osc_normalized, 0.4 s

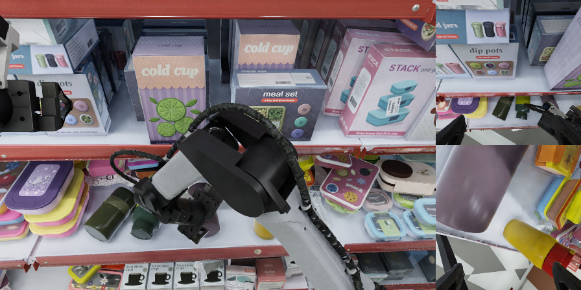R 307 -7 139, 41 -51 -76, 56 -51 65, 93. L 269 271 514, 83 -1 -55, -2 -100 0, 93. Camera -86 3 757, 73 -3 -68, -3 -100 1

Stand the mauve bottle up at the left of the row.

[0.018, 0.133, -0.088, 0.253, -0.236, -0.240, -1.00, 0.000, 0.000, 0.000, 0.000, 0.000, 0.000, -1.00]
